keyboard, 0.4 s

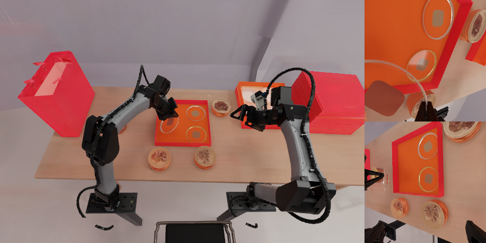R 263 654 458, -53 73 43, 81 59 -1, 93. L -9 746 540, 54 82 16, 76 -57 31, 3. Camera 909, 2 83 56, 100 -3 0

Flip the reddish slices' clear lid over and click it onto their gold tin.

R> a49 f16 w3 k1 j16 L> a3 r31 l16 x3
